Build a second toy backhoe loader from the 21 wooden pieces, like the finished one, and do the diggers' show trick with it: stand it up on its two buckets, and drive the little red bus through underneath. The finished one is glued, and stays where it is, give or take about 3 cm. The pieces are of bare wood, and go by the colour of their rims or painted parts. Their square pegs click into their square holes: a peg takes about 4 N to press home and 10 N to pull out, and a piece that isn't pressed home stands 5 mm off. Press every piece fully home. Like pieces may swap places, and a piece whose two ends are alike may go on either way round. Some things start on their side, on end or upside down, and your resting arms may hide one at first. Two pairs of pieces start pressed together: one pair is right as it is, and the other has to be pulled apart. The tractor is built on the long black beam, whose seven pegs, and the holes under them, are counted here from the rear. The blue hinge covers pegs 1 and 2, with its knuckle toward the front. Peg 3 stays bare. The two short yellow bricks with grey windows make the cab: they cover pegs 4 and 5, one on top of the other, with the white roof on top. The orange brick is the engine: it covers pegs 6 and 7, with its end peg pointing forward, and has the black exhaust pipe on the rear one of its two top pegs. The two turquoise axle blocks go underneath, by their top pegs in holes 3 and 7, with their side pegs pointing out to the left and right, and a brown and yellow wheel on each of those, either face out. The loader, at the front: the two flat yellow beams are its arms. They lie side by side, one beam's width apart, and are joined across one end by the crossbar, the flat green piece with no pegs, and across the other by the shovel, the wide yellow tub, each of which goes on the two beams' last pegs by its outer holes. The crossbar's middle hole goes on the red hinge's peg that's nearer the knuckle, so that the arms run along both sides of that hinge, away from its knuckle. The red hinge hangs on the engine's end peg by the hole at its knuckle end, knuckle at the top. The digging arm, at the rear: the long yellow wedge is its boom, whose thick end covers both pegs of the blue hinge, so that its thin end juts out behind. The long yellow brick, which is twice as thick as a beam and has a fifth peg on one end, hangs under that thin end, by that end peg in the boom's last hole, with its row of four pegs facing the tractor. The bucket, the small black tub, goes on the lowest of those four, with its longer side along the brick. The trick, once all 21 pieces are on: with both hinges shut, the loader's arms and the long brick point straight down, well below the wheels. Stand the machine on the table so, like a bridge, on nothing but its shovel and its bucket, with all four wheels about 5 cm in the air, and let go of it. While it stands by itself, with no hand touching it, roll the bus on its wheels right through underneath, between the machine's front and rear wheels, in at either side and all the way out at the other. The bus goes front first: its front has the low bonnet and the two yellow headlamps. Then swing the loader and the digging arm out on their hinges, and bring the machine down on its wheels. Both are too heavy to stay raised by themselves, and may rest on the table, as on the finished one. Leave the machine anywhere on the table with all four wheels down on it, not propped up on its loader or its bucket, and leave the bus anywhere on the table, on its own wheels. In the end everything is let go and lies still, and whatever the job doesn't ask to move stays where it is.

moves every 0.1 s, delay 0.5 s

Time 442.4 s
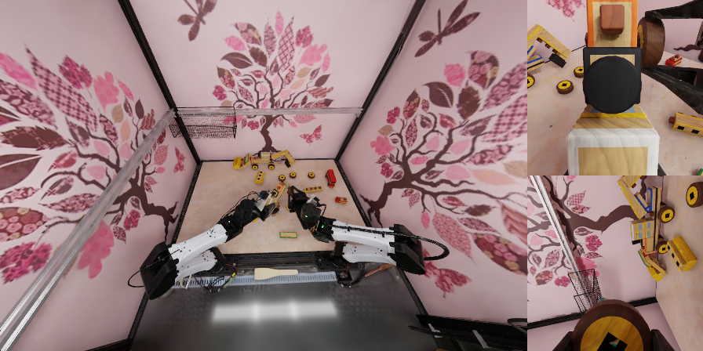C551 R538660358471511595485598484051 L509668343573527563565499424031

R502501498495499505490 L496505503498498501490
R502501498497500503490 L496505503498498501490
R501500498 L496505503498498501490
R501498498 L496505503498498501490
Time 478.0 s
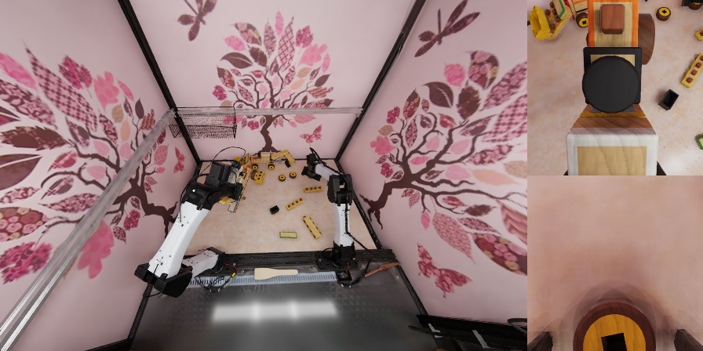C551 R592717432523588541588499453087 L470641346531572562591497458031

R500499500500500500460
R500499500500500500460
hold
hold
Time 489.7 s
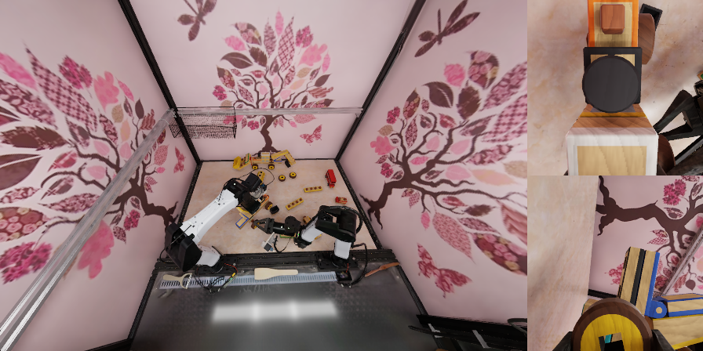C551 R487693321403507525487403480051 L486677339523595520573497431031

R500511505499501496490
R500511504499501496490
R500509504499501497490
R500507503
R500507503
R500506503
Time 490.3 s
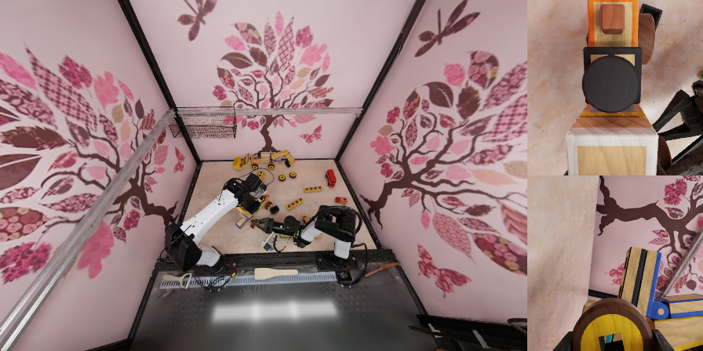C551 R487694321403508525487403481051 L486677339523595520573497431031

R500506503
R500505503
R500505502
R500505503
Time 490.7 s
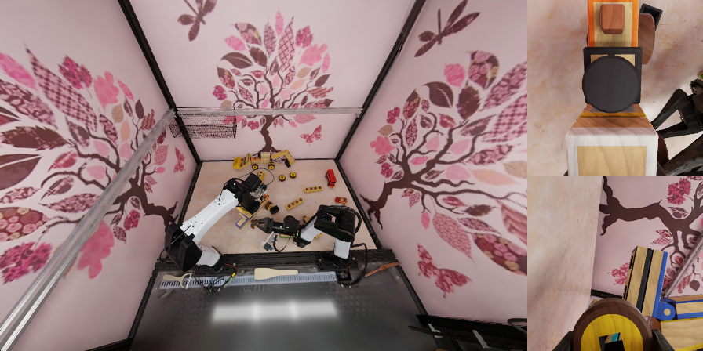C551 R487695322404509525486403481051 L486677339523595520573497431031

R500505503
R500505503
R500505503
R500504503
R500504502
R500503501
R500503501
R500503501
R500502500
R500502500
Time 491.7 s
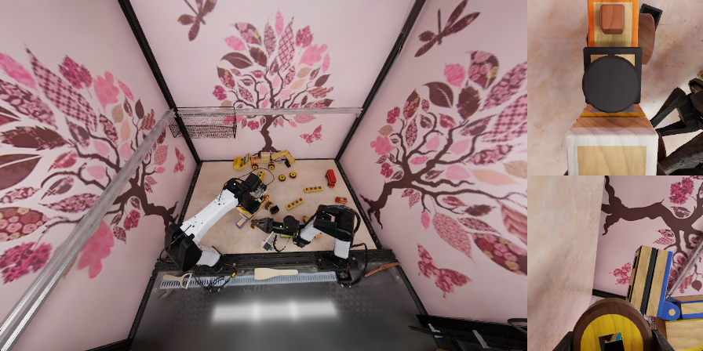C551 R487696322404510525485403481051 L486677339523595520573497431031

hold
hold
hold
hold
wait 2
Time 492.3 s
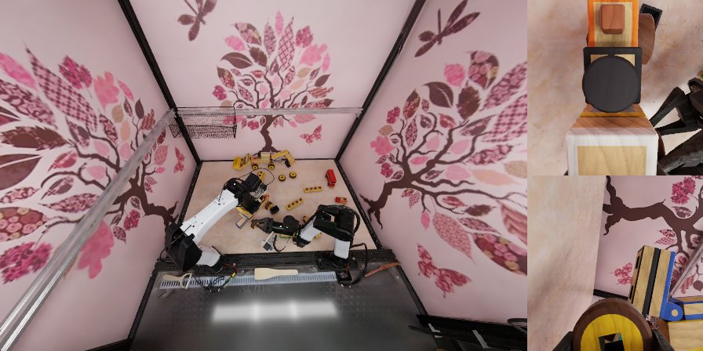C551 R487696322404510525485403482051 L486677339523595520573497431031

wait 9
R503500496
R505500492
R508500491 L498499500501499499490
R510500490 L497499500502499498490
R508497491 L496498498505499495490
R505492494 L495494497508499492490
R504489496501500503490 L494488497512499488490
R504489497501501503490 L496485498515500485490
R504490497501501503490 L496486499517500483490
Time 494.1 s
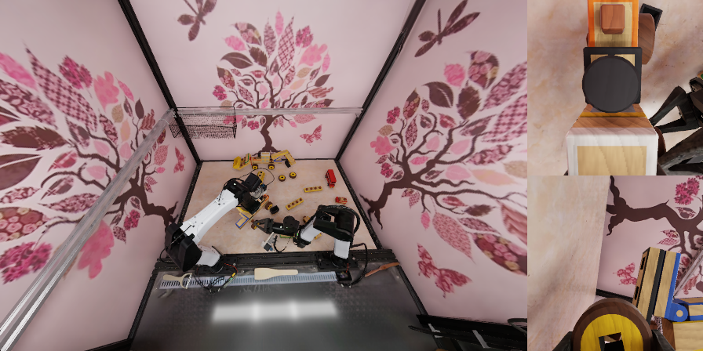C551 R488698321404513525482403482051 L486677339523595520573497431031

R504493497 L496487500519500483490
R504494496 L498486502520500482490
R504494496 L499485503521500481490
R504494496499500502490 L501483505521500481490
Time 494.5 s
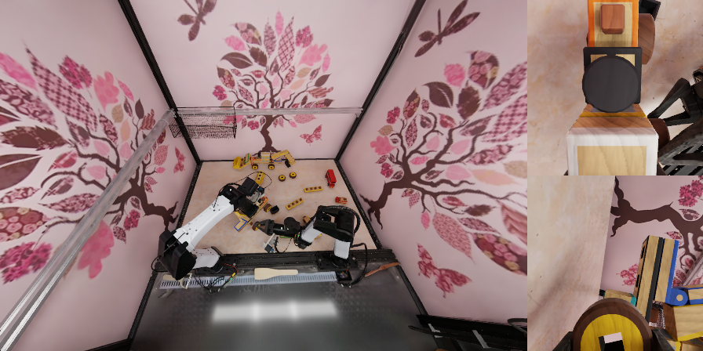C551 R488698321404513526482403482051 L484678335529592525572496431031

R504494496 L501482506521501481490
R503493497 L503481507520501482490
R503494498 L504481508519501483490
R503495498 L507480509516501486490
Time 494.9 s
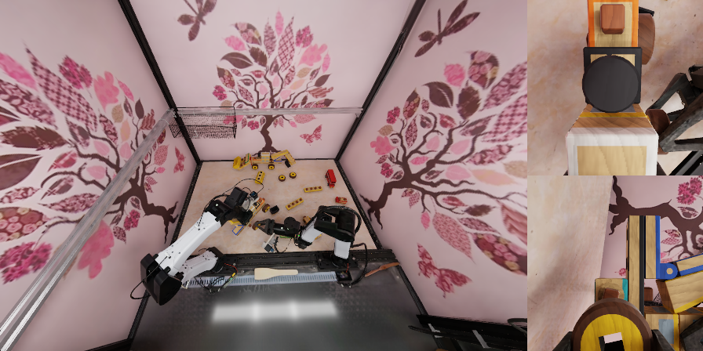C551 R489698321404513527482403482051 L479679330540584537572496431031

R503495498499501502490 L508479511514501488490
R502495500 L508478513512501490490
R501495502499501503490 L508478513511501492490
R499495503 L508479512510501493490
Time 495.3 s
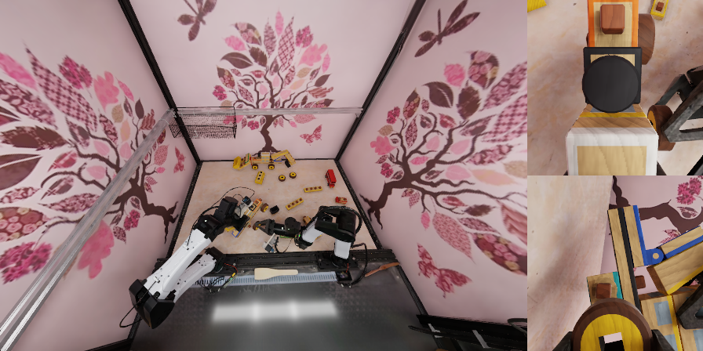C551 R489698321404513527482403482051 L477680328548574547573496431031

R498495504 L508479512510501493490
R497496505 L508480512510501493490
R495496505 L507480511510501494490
R495496505 L507480511510501494490
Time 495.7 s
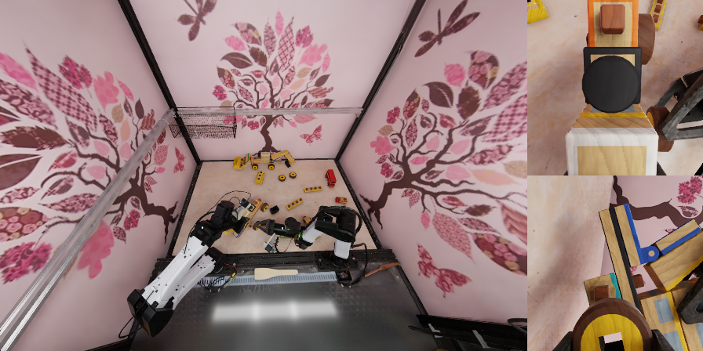C551 R489698321405513527482403483051 L476680327552569550572495431031

R497498504 L507480511510501494490
R499501504 L507480511509501494490
R499502503 L507480511509501494490
R499501503 L507480511509501494490
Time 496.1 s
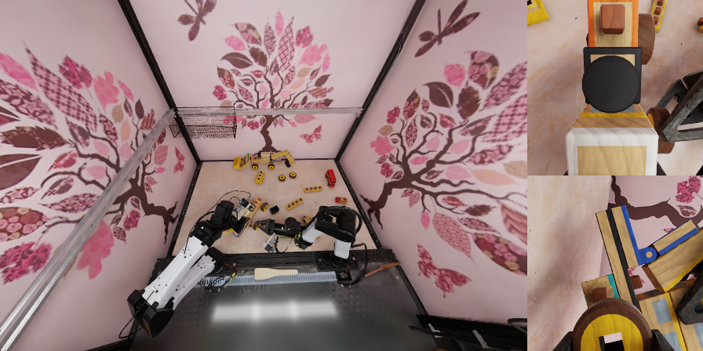C551 R489697321405512527483403483051 L477680328553568550572495431031

R499501503 L507480511509500494490
R499501503 L507480511509500494490
R499501503 L506481511509500494490
R499501503 L506482510508500494490
R499501503 L506483510508500495490
R499500503 L505484509508500495490
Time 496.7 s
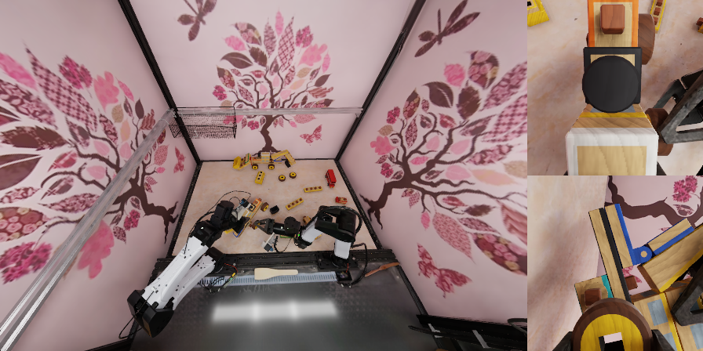C551 R488696321404511527484403482051 L477680328553568551572496430031

L505484509508500495490
L505484509507500495490
L505484509507500495490
L505485509507500495490
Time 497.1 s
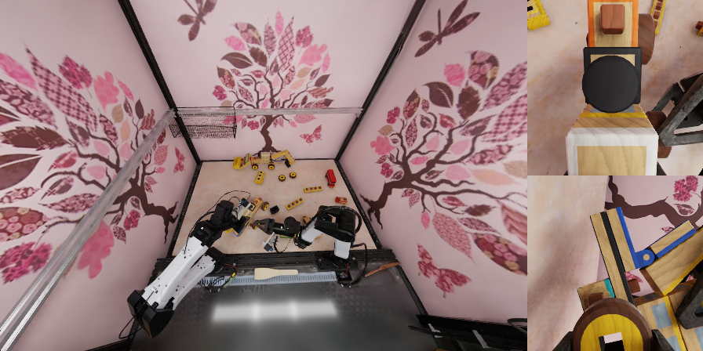C551 R488696322404511527484403483051 L477679328554567551572496430031

L505485509507500495490
L505485509507500495490
L505485509507500495490
L505485509507500495490
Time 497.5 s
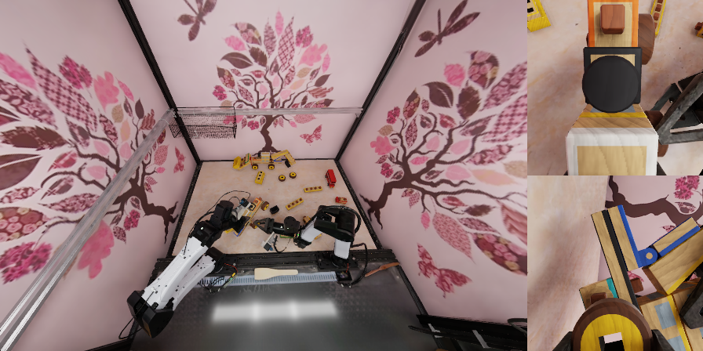C551 R488697322405511528484403484051 L477679328554566552572496430031

L505486509507500496490
L504489507505500497490
L503492504504500498490
L502495503
L501496502
L501496502
L501497502
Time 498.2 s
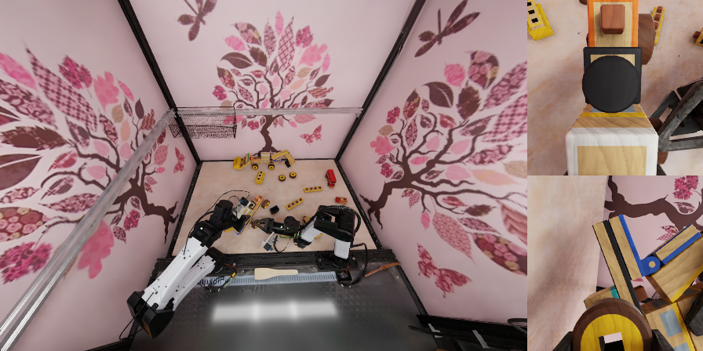C551 R488696322404511527484403484051 L478677330556563554572497430031

L501497502
L501497502
L501497502
L501497502
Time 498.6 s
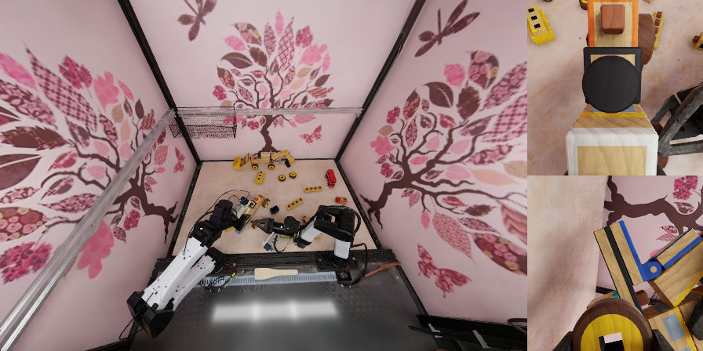C551 R488696322404511527484403484051 L478676330556562555572497430031

L501497502
L501498501
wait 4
R500501498
R500501496
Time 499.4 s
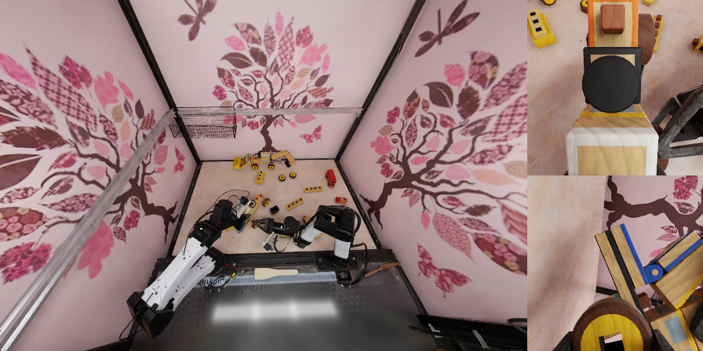C551 R488696322404511527484403484051 L478675330557561556572498430031

R501501496500500499490 L500500501498500501490
R502501496 L502500501497500502490
R502501497501500498490 L504500503495501504490
R502501498502500497490 L505497504494501506490
R502501498502500496490 L505494505493500507490
R502501498503500495490 L504493503493500508490
R501499497503500496490 L501495501493500508490
R501497497503500497490 L499497499494499507490
R501497498502500498490 L497499498495499505490
R500497498 L497500496496499504490
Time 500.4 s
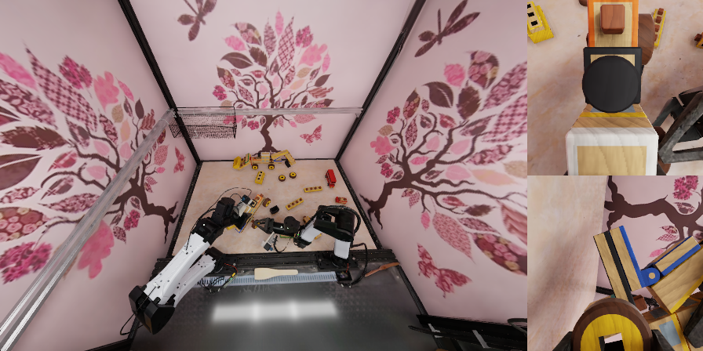C551 R488697322404511527484403483051 L480677332555565552571496430031

R501496500 L496499496497499503490
R501495502 L497498496498499503490
R500495502 L497497497498499502490
R499495500 L497497497
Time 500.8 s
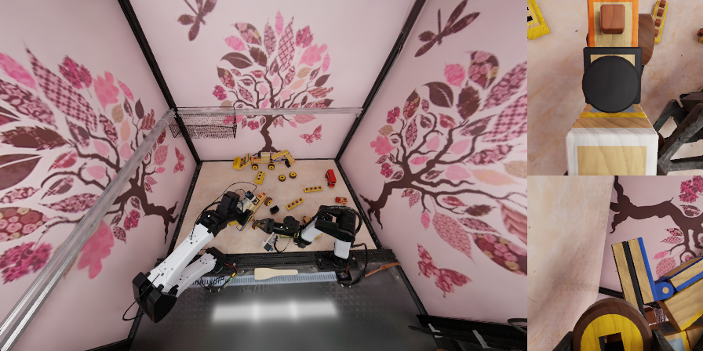C551 R488698322405514527481403483051 L481675334551571548571496430031

R500495500 L497496497
R500496499 L497496497
R500496499 L497496497
R500496499 L497496497
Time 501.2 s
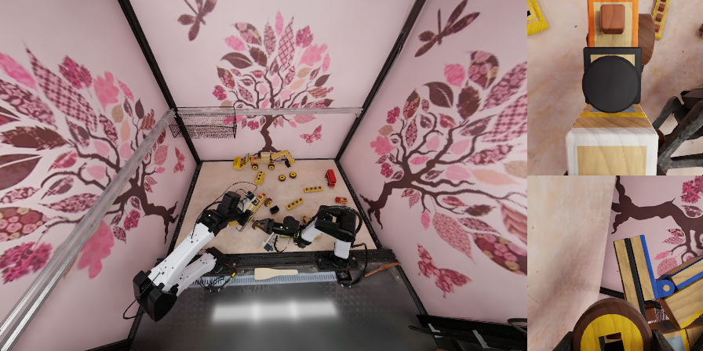C551 R488698322405515527480404483051 L481676334550572548571497430031

R501496499 L497496497
R500496499 L498498498
R500496499 L498501498
R500496499 L498503498
R501496499 L499502499
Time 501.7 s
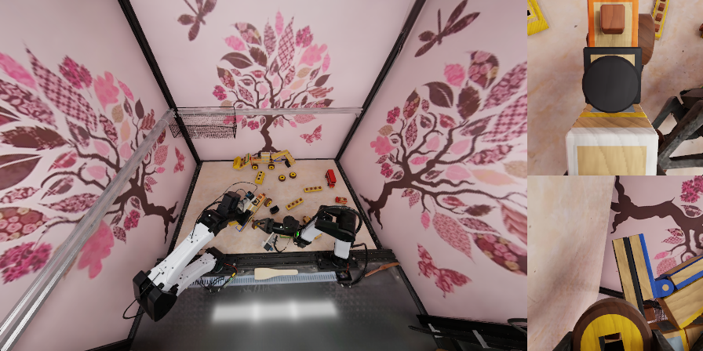C551 R488698322405515527480404482051 L481676333550572547571497430031

R500496499
R500495499
R500495499
R500494499
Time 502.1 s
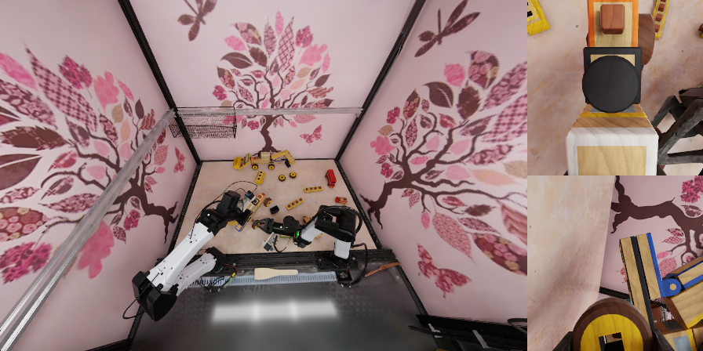C551 R488698322405515527480404482051 L481675333549573547571497430031

R500494499
R500494499
R500494499
R500495499
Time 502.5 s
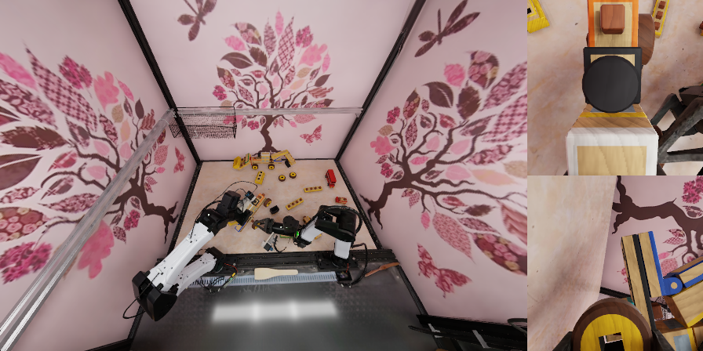C551 R488698322405515527479404482051 L481675333549573547571497430031

R500495500
R500497499
R500497499
R500497500
R500497500
R500497499
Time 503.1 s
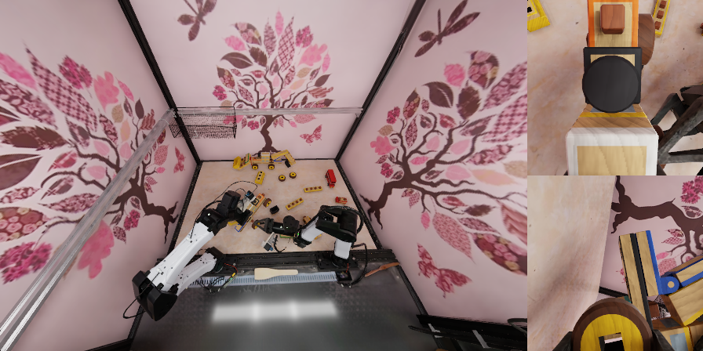C551 R488698322405515527480404482051 L480675333549574547572496430031

R500497499
R500497499
R500497499
R500497499
R500497500
R500497500
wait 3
R498499501501500501490
R496499504
R496499503
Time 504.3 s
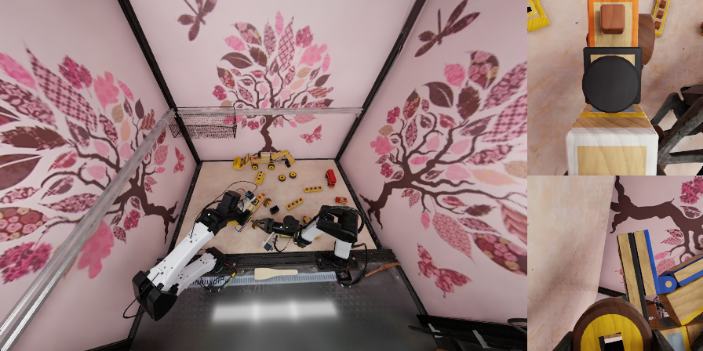C551 R488697322405515527480404481051 L481675333549574547572496430031

R497501503
R500505501
R500506501
R500506501
R500506501
R500506501
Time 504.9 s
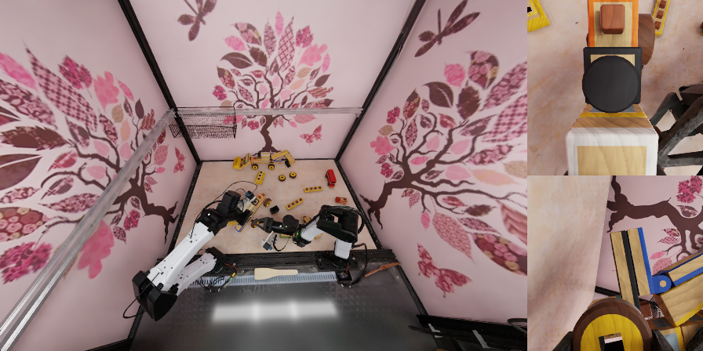C551 R487696323405513527481404480051 L481675333549574547572496430031

R500506501
R500506501
R500505500
R500503500
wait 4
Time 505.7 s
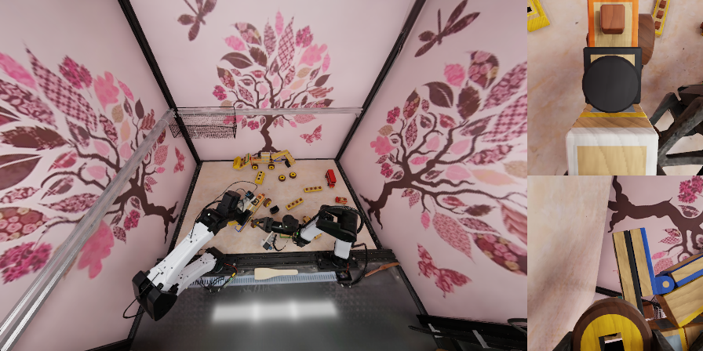C551 R487697323405514527480404480051 L481675333549574547572496430031

hold
hold
hold
hold
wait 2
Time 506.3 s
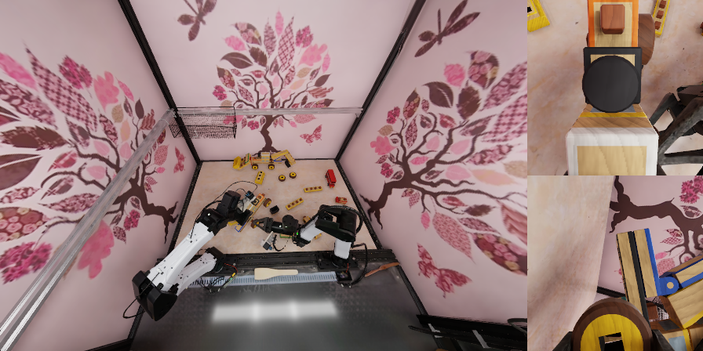C551 R487697323405514527480404481051 L481675333549574547572496430031

R502500497
R503500494501499500490
R504501493 L499500499502500499490
R505501493500500501490 L497500499503500498490
R506503494 L496500497505500496490
R505504495498500501490 L495502496507500494490
R504505495 L495507495507500493490
R504506495497500500490 L496507496507500492490
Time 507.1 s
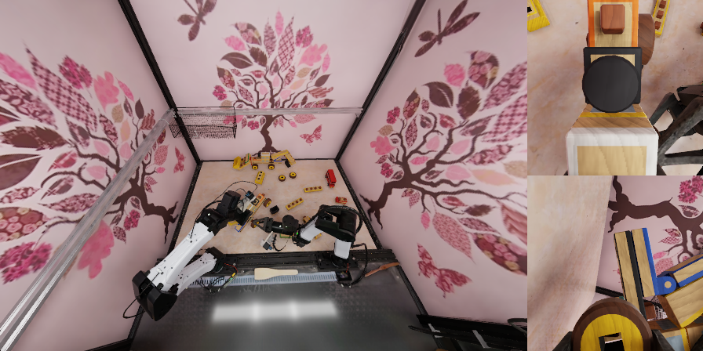C551 R487696323405513527481404480051 L481675333549574547572496430031

R504506495497500500490 L498505498507501493490
R504506495497500500490 L501503500506501494490
R503507496497500500490 L503502502504502495490
R503506496497500499490 L503503503503502496490
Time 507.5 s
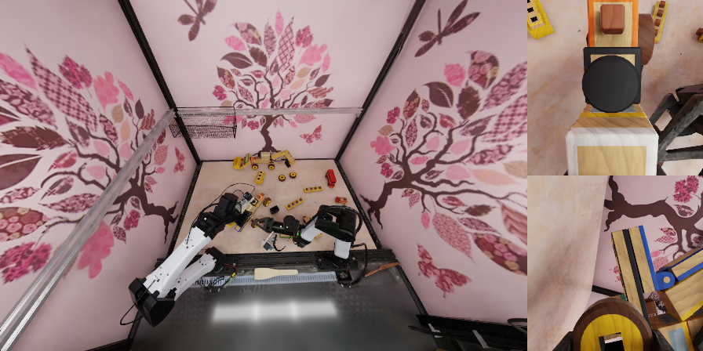C551 R487696323404511527483404479051 L479674331551569551572498430031

R503505497497501499490 L503503503502501497490
R504504499497501499490 L503504502502502498490
R503504499497501499490 L503503502
R503505499497501499490 L503504502
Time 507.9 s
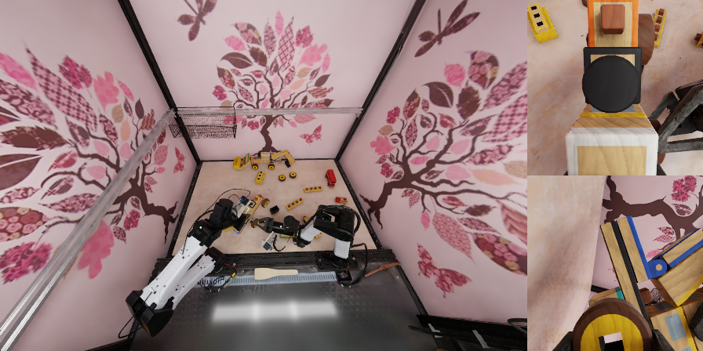C551 R487696323404509527485403479051 L478675330555563555572498431031

R503504498 L503504502
R503505498 L503504502
R503505498 L503504502
R503504499 L503504502
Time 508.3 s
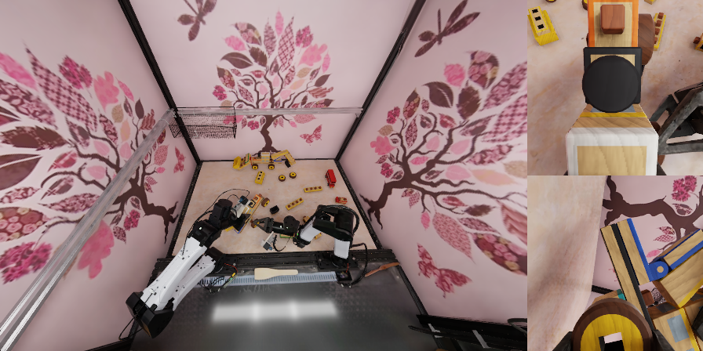C551 R487696323404509527485403480051 L478674330555562555572497431031

R503504499 L503504502
R503504499 L503504502
R502504498 L502503502
R502505498 L501500502
R503504498 L501498502
R503504499 L501499501
R503504499
R503505499
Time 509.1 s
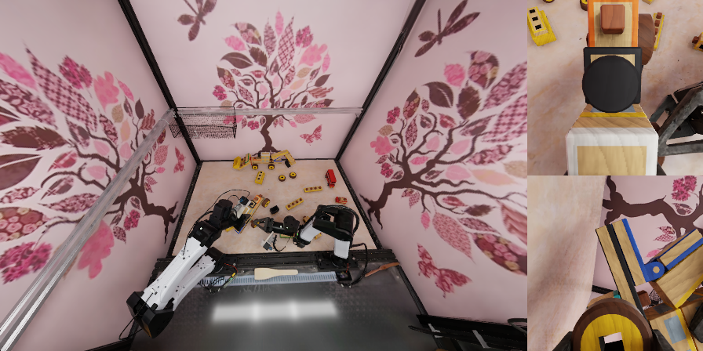C551 R487696323404509527485403480051 L478676330556562555571497430031

R503504498
R503504498
R503504498
R503505499
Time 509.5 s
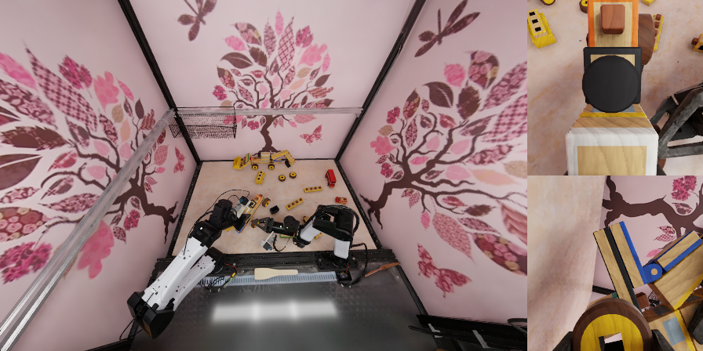C551 R487696323404509527485403481051 L478675330557561555571497430031

R503504499
R502504498
R502504499
R502504499
R502504498
R502504498
R502504499
R502504499
R502504498
R502504499
R502504498
R502504498
R502504498
R502504497 L501500500
R502504495 L501500499
R502503495500499498490 L502500499
R502502495 L501500500499500501490
R502501496501499497490 L501500502497499502490
R501501497503500495490 L502499503496499504490
R501500497504500494490 L503497503496499504490
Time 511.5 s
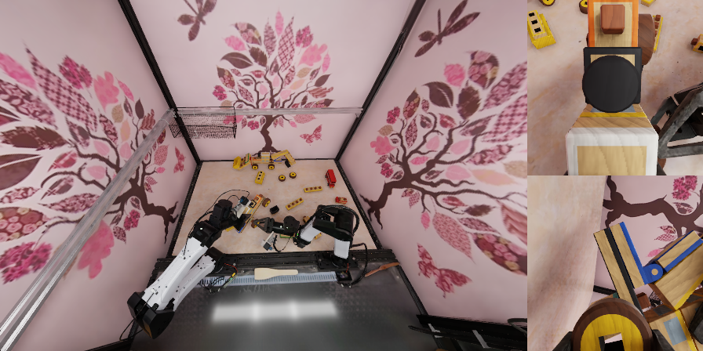C551 R487696323404510528484403482051 L478676330557561555571497430031

R500497497505500494490 L503494503496499504490
R500497497504500495490 L501492502498499504490
R500498498504500495490 L499492500498499503490
R499498498503499497490 L499493499499498503490
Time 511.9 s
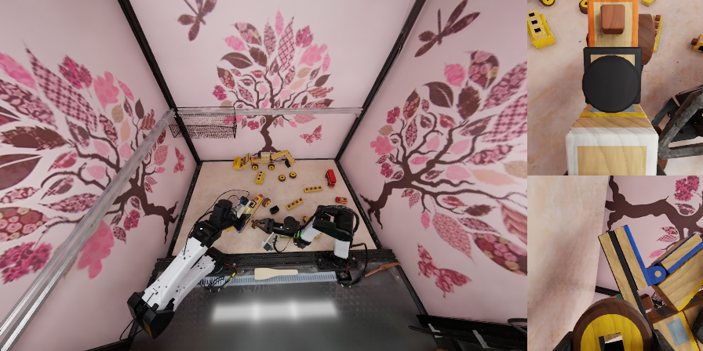C551 R488697322405512527483403482051 L479676331557561555571497430031

R499496499502499498490 L498494499499498502490
R499495499 L498495499
R498493499 L497494499
R498492500 L497494500
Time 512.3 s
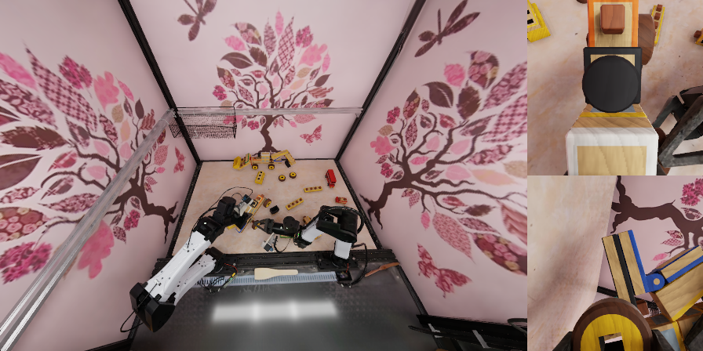C551 R488698322405516528478405479051 L480677332555566552571497429031

R498491500 L497494499
R498491500 L498494500
R498490500 L498494500
R498491500 L497494500
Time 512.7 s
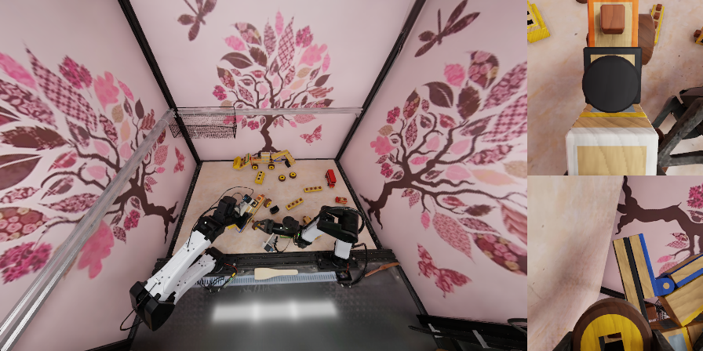C551 R488699321406518528476405479051 L480677332555566551570497429031

R498491500 L498494500
R498490500 L498494499
R498490500 L498494499
R498490500 L498494499
R498491500 L498494499
R498491500 L498494499
R498492500 L498495500
R498494500 L498497500
R498494500
R498494500
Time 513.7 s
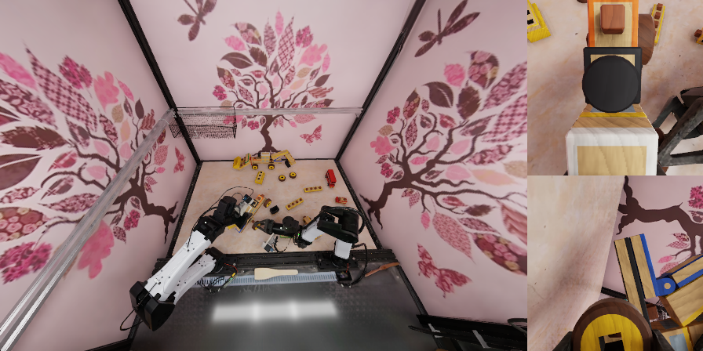C551 R488699321406518528475405479051 L480677332554566551571497429031

R498495500
R498496500
R498496500
R498497500
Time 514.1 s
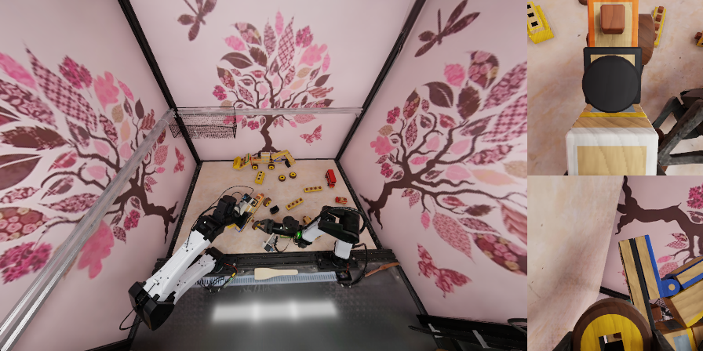C551 R488699321406518528476406478051 L480675332553567552571498430031

R499497500
R499498500
R499498500
R499498500
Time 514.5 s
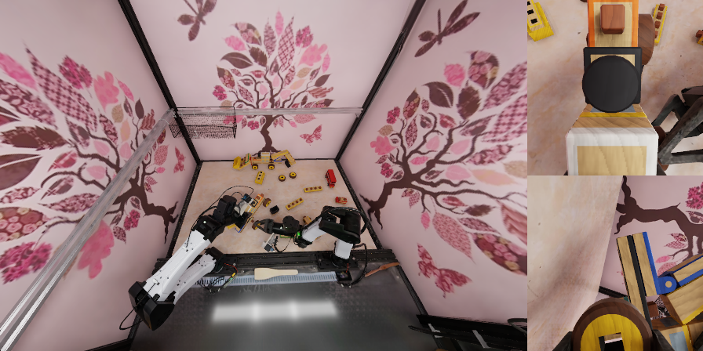C551 R488698322406518528476406478051 L480675332553567552572497430031

R499498500
R499498500
R499498500
R497497504501501501490
R496497508502501502490
R497498508
R499502506
R500505504
R501506503
R501506503
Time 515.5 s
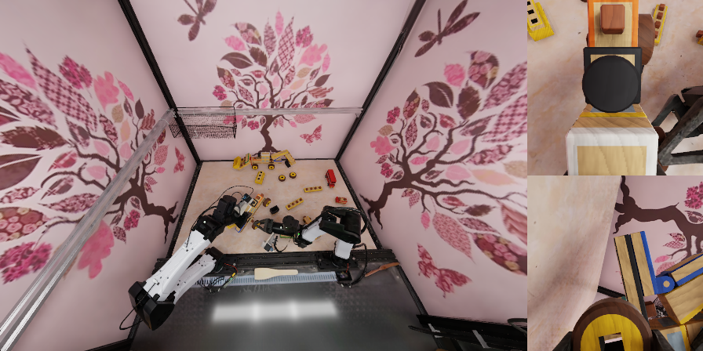C551 R487697322405516528477406477051 L480675332553567552572497430031

R501506503
R501506503
R501506503
R501506503
R501504503
R501501502
hold
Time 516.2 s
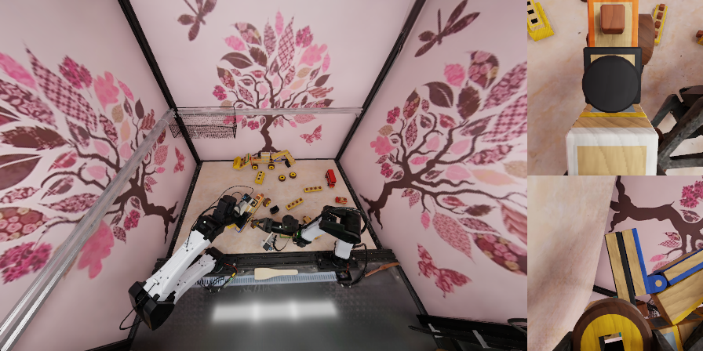C551 R487696322405515528478406476051 L480675332553567552572497430031

hold
hold
hold
hold
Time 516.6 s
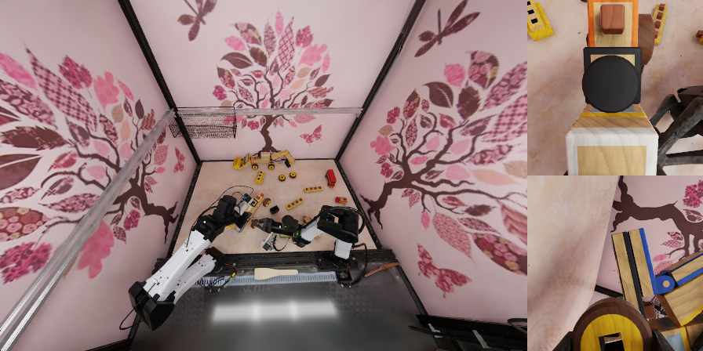C551 R487697323405515528478406476051 L480675332553567552572497430031

hold
hold
hold
R500502500
R500502500
R500502500
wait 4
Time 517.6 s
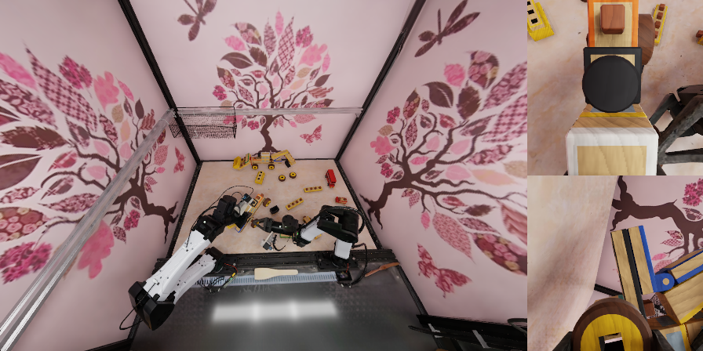C551 R487697323405515529478406476051 L480675332553567552572497430031

hold
R500500497
R501500494500499500490
R502500494 L499501500
R503501494499499501490 L498500500
R504501496498500502490 L498500499502500498490
R504502497496500503490 L498501498503500497490
R504505497495500503490 L497501497504501496490
R503505496494500503490 L497505497504501496490
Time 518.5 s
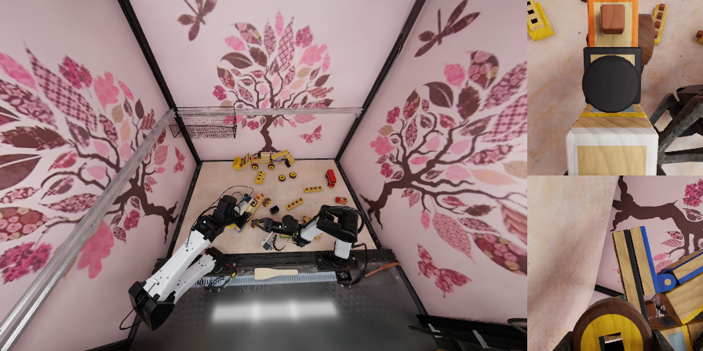C551 R487697323405515528478406476051 L480675332553567552572497430031

R504504496494500503490 L499509497502501496490
R504502496495500503490 L501509498502502497490
R504502496496500502490 L503506499502502498490
R503503497496500500490 L503505500501502498490
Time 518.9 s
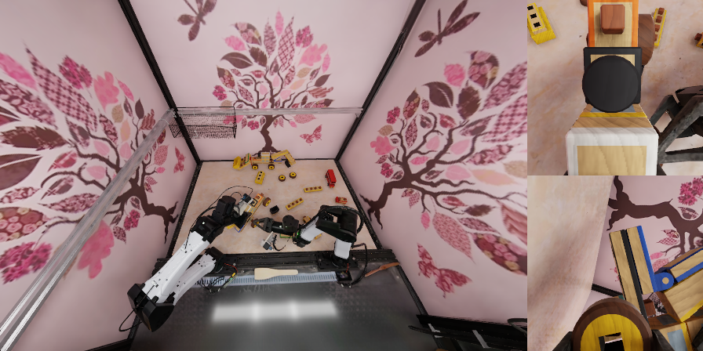C551 R487696323405512528481405476051 L479673331554564554572498431031

R503504497497500500490 L503505501
R503504497497500499490 L503506501
R503504497497500499490 L503506501
R503504497497500499490 L503506500
